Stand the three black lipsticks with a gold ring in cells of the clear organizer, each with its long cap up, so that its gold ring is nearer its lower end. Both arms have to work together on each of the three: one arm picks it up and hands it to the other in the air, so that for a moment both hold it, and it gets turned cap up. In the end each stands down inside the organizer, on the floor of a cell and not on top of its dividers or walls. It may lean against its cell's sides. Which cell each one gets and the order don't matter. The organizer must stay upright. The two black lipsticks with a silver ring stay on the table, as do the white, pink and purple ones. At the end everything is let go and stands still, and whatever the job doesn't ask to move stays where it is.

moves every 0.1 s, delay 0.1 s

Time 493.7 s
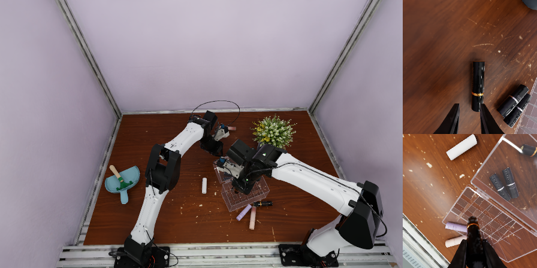C550 R526683332482598512554500584018 L513706383546589498566464434026

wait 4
R500502500
R499505500
R499507500
R499509500
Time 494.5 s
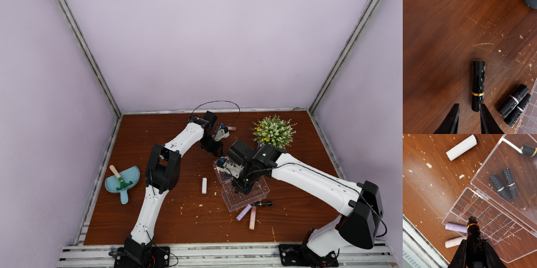C550 R526683332482598512554500584018 L513706383546589498566464434026

R498509501
R498509501
R498510501
R498511501
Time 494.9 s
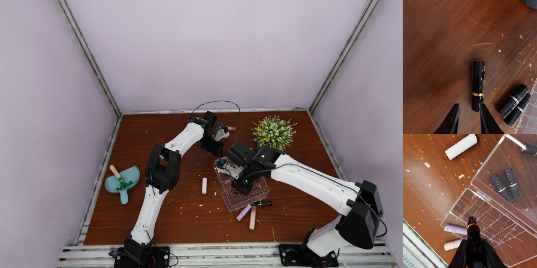C550 R526685332482598512554500584018 L513706383546589498566464434026

R498511501
R498511501
R499512500
R499511500
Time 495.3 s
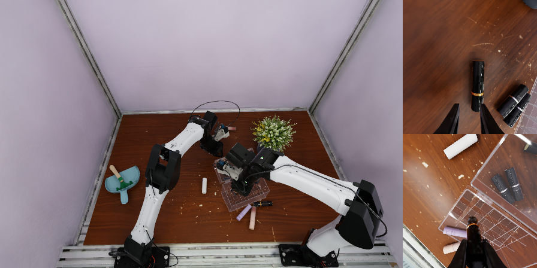C550 R526688332481598512554500584018 L513706383546589498566464434026

R498510501
R497510502
R497512502500500501490
R498514501
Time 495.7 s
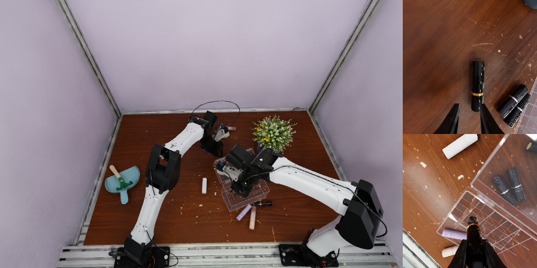C550 R526690332481597512554500584018 L513706383546589497566464434026

R498514501
R498513501
R499513501
R499514500
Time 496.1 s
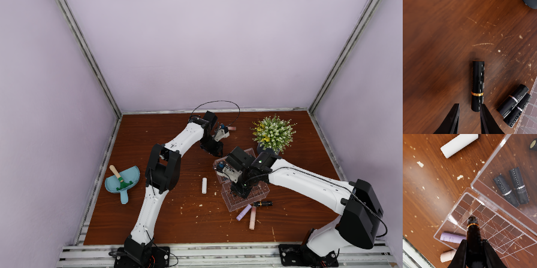C550 R526693332481597513554500584018 L513706383546589497566464434026

R499514500
R499514501
R499514501
R499515500
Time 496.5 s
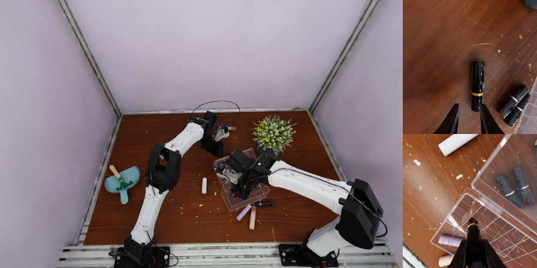C550 R526695332480597513554500584018 L513706383546589497566464434026

R500515500
R500516500499500498490
R499515500
R499515500
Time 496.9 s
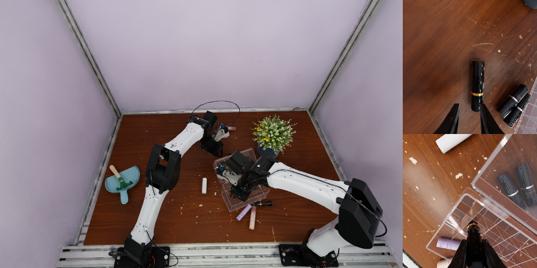C550 R526698332480597513554500584018 L513706383546589497566464434026

R500516499
R500515499
R499513500
R499509500
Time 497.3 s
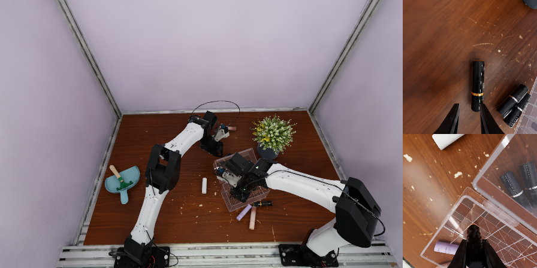C550 R526701332481597513554500584018 L513706383546589497566464434026

R499507500
R500507499
R500507499
R501507498
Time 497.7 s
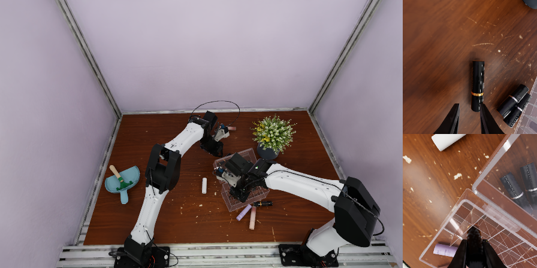C550 R525701332480597513554500584018 L513706383546589497566464434026

R501506498
R501504499
R501504499
R501504499
R500500500500500500490
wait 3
R500500500500500500514 L506501499
R500500500500500500508 L512502497499501498500
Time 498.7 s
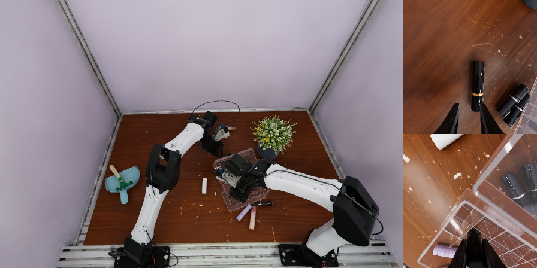C550 R525702332481597513554500584019 L513706383546589498566464434026

R500491500500500500506 L515505497
R500480501 L516507497
R499473500 L511505499
R498468502 L506501500
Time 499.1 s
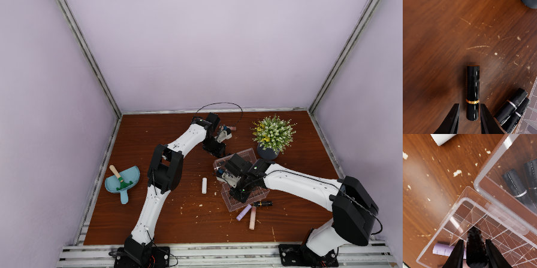C550 R526702332482598512554500584026 L516708382547588496565463433026

R499469501 L503498502
R501472500 L503497502
R501474499 L502497501
R500474500 L502497501
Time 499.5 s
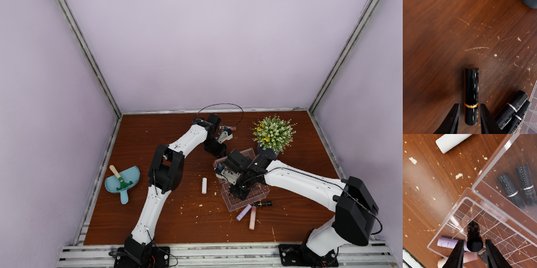C550 R525697332483598511554500584026 L517709382547588496565462434026

R500474500 L502498501
R500474500502500502500 L502498501
R500474500502500503500
R500476501502500503500
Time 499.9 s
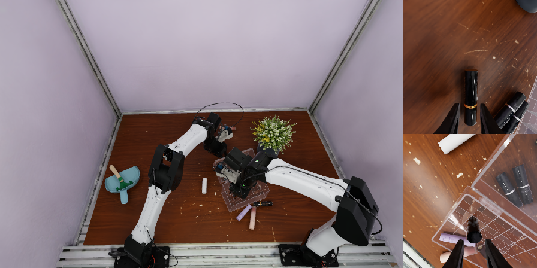C550 R526694332483598511554500584026 L517708382548588497564462433026

R500479501502500503500 L500502498
R500481501503500503500 L500502498
R499482501503500503500 L499502498
R499482501503500503500 L499502499
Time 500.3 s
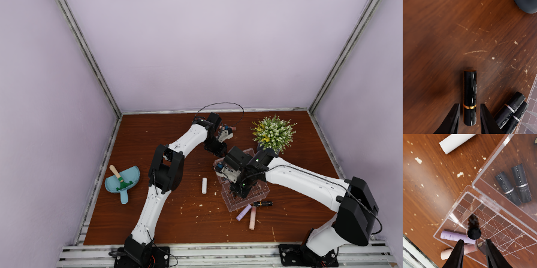C550 R526693332484598510554500584026 L518708382548588497564462433026

R499483502503500503500 L499502499
R499489501502500502500 L499502499
R500496500 L499501499
hold
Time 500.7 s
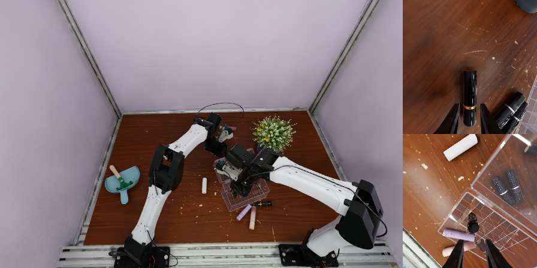C550 R525688332481597513554499584026 L518708382548588497564462433026

hold
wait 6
L501504499
L503508499
L506512499
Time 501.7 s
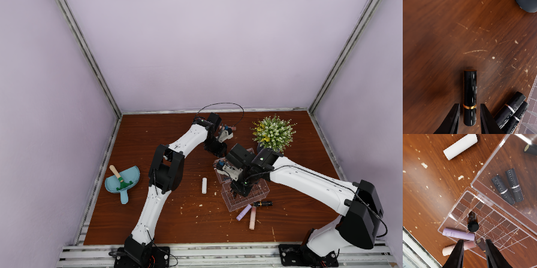C550 R526688332481597513554499584026 L518708382548588496564462434026

L509516499
L509515500
L508512501
L505506504
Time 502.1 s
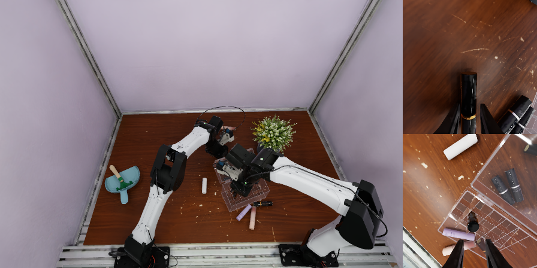C550 R526688332481597513554499584026 L519712381547588495564462434026

L504504504
L502504503502499500474
L502504502501500500474
L502503502501500500482
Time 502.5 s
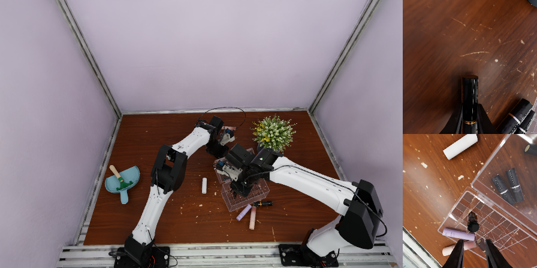C550 R526688332481597513554499584026 L520713381548588496564462434018

L501503502501500500482
L501503502501500500482
L500495505
L498487507
L497475512
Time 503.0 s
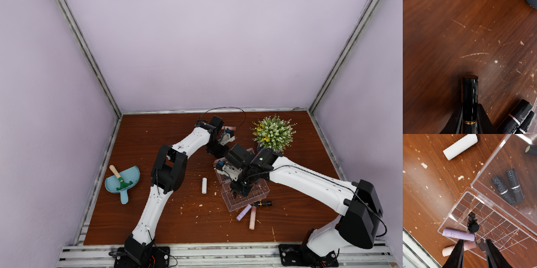C550 R525688332481597513554499584026 L520713382548587496564461434018

L494462515
R502492505500501503500 L493454510503503498490
R505484510500503506500 L489454504504507496490
R507474515500505512519 L487456495505512492490
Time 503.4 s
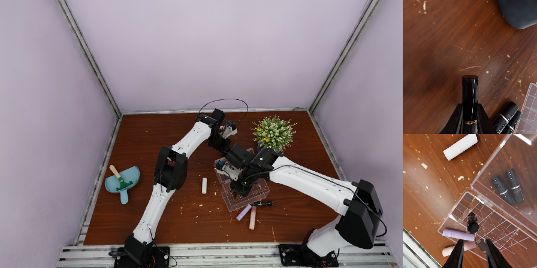C550 R525688333481597513554500584026 L522704386550587498563463432018

R510468516500506517519 L491447493508516488490
R510463514501506521510 L496436491511519484490
R507458513502505523500 L499425489514520481490
R505458513502505524500 L502419487516521479490
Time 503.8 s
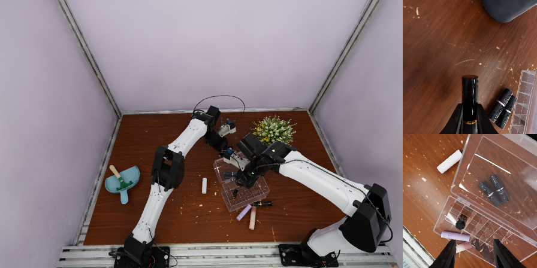C550 R529681339469594515562507578044 L520699385555583493551460424018

R504460513501504524500 L502418485517521479490
R503459513502504524500 L502423481516522479490
R502457513503504525500 L502427478516522479490
R501455513504504526500 L503429474516522479490
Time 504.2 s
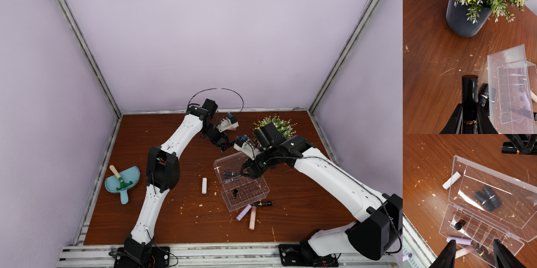C550 R532672344453586519566520572044 L522684381567574490528463411018

R502454514504505526500 L504428470516521478490
R501453515503505526500 L504433463516521478490
R500454514503505525500 L505441460515520479490
R498462509503503520500 L505452469513516482490
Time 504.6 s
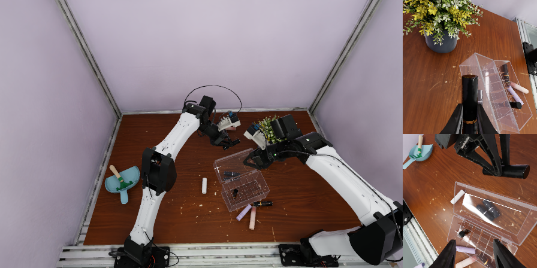C550 R534663350438575524567533567044 L523672374576563484506469405018

R498466506504502518500 L507457473513514483490
R499467505504501516500 L507462474512513484490
R500468507504502515500 L506464474512512486490
R501470506504502514500 L505462477512511486490
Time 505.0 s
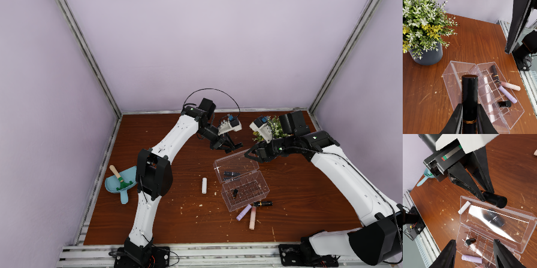C550 R534657354430566527564543564044 L525668366580557478491475404018

R500473504505501512500 L504462481511509487490
R499476503505501510500 L502463484509508488490
R498478503505500508500 L500464486508507489490
R498479503504500508500 L500464486508506490490
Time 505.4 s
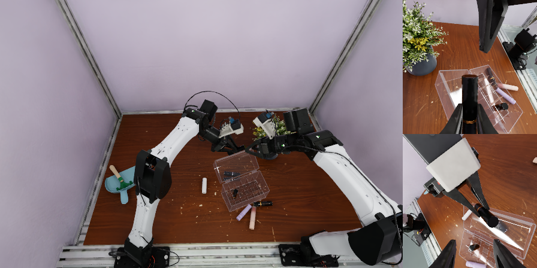C550 R534653356426560529563547562044 L527666363581553475483481403018

R498480504504500507500 L500463485508506490490
R499480506504500507500 L500462483508506490490
R499483505504500506500 L499464485507506490490
R500486504503500505500 L498467488506504492490
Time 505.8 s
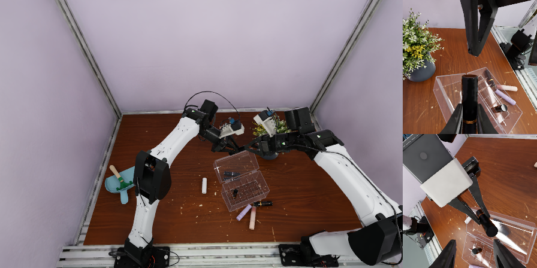C550 R534651357424557531561549562044 L527664361582550474478485403018

R500490502503500504500 L497470490505503493490
R500490502503500504500 L497471491504503494490
R501491502503499503500 L497471491504503494490
R501491501503499503500 L497471491504502494490
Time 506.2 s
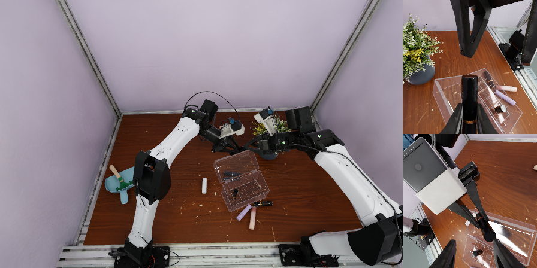C550 R533650357423555531561550562044 L528663360583549473476487404018

R501493500502499503500 L497472492504502494490
R500494500 L498477494503501495490
R500495499 L499489497501501497490
R500497499 L500500501
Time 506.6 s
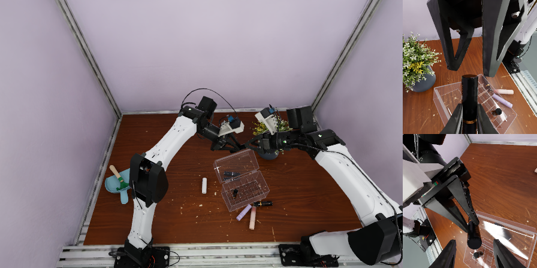C550 R533648358421553531559551563044 L527655358585545473474492404018

R500498499 L500506503
R501498499 L500507503
R501498499 L501508503
R501498499 L501508502
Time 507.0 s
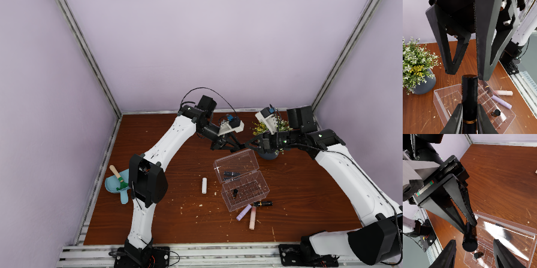C550 R533648358421553531559551563044 L527654357585545473473493404018

L501508502
L501508502
L501506502
L500504501
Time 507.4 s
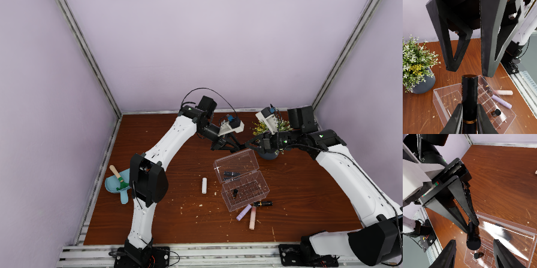C550 R533648358421552532559550563044 L527655358585545472473492404018

hold
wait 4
R497507500
R494511500
R492514500500501499500
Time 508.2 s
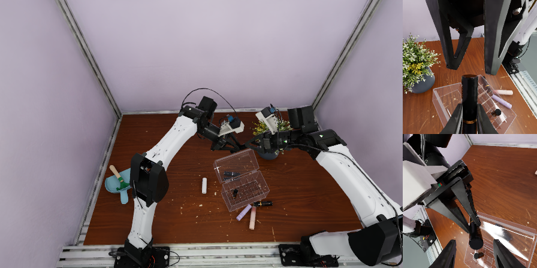C550 R533647358421552532559550563044 L527656358585545472473491404018

R493516501
R492515501
R492514502
R492514502
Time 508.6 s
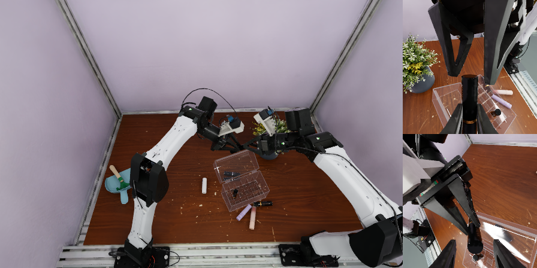C550 R532650358421553532559550563044 L527656358585545472473491404018

R491514501
R493511502
R495509501
R497508501
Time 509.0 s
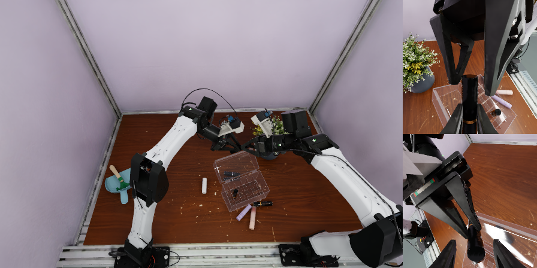C550 R530652358421552532559549564044 L527656358585545472473491404018

R497509501
R497509500
R497508500
R497507500
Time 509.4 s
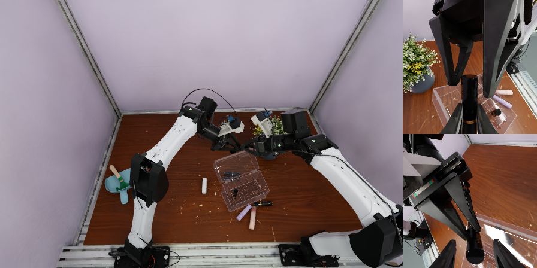C550 R530653358421553533559549563044 L527656358585545472473491404018

R499504500
R499502501
hold
hold
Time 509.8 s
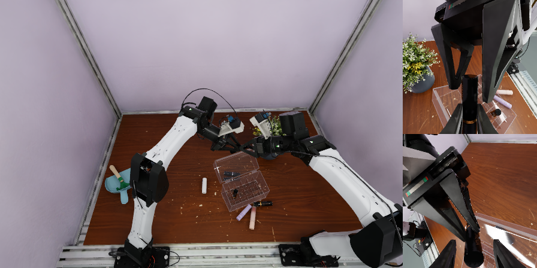C550 R530654358422553533560550562044 L527656358585545472473491404018

hold
R500500499500499500460
R500500499500499500460
R500500500500499500478
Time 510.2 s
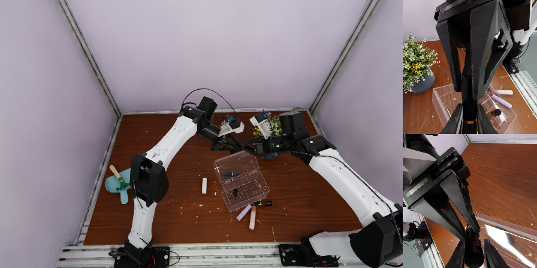C550 R529654358422553533560550563020 L527656358585545472473491404018

R501501500500500499483
R501501500500500499483
R501501500500500499483
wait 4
L500499500500500500520
L500499500500500500520
L500499500500500500518
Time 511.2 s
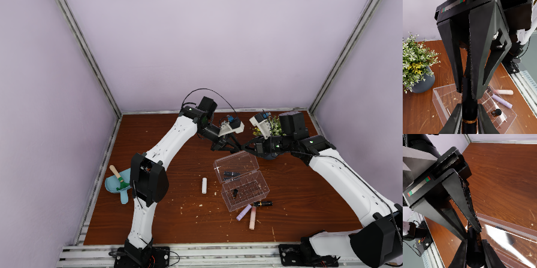C550 R530654358422553533560549563017 L527656358585545472474491404028

hold
R499497501
R499497501
R499497501 L494498502
R499497501 L488496504
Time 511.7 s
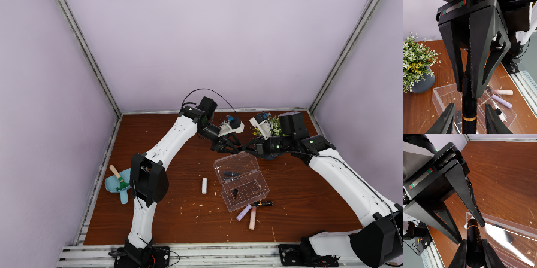C550 R530655358423554533561549562017 L527656358585545472473491404037

R500496501 L479493507
R502494501 L473491510
R513495495499500497490 L476495508
R523497488497499493490 L481502504
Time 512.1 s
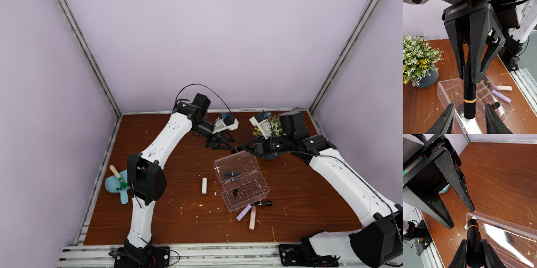C550 R530653358423554533561549563017 L521652360585546475475493403037

R534503480495499485490 L486510501497502500500
R540507473494499480490 L486512502496502500500
R530509475494499483490 L490511503496501499500
R528521471493499480490 L489513503496501499500
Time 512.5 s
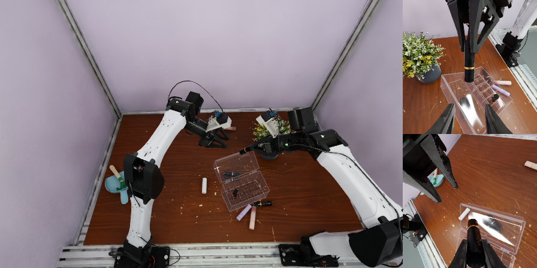C550 R538652355429563532566542562017 L515652361585547476475495403037

R527530468492499477490 L489515502496501499500
R522525474494500481490 L492515501496502499500
R514530474494500480490 L491516500496501498500
R506538473493500478490 L491516499497501498500
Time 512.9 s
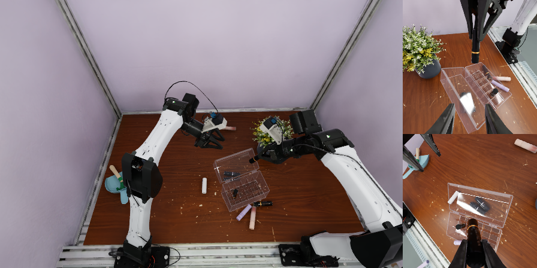C550 R545657350442576529573533560017 L512654361584548475475495403037

R504535477493500481490 L493514499497501498500
R503539480493502479490 L492508500500501497500
R501540484493504478490 L492506499501501496500
R500537486493504481490 L493505498500501497500
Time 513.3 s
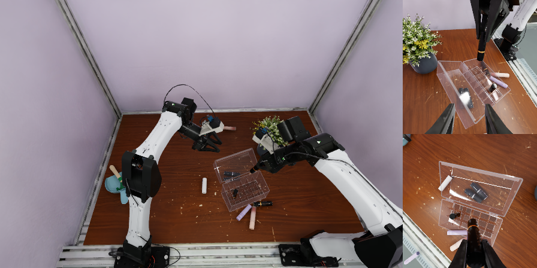C550 R543665343456586525575521562018 L509660361584548474475491404037

R501537489493505481490 L493503498500501496500
R503536492494506482490 L494500498501501496500
R501535491494505482490 L493502497500500496500
R501532491494505484490 L494501498500500496500
